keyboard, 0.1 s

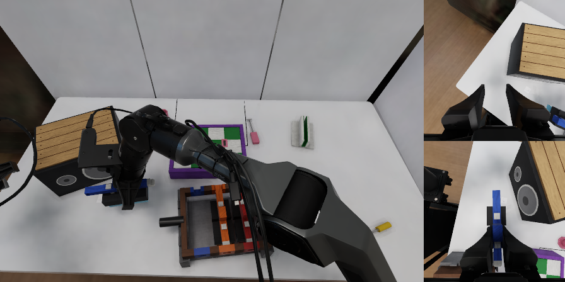R -206 495 255, -43 90 -1, -17 -7 98, 16. L -464 456 225, -25 89 39, 84 -1 54, 43. Camera 637, 0 79 61, 100 0 0

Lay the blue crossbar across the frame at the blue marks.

R> d3 r8 s1 k1 e4 x16 L> z2
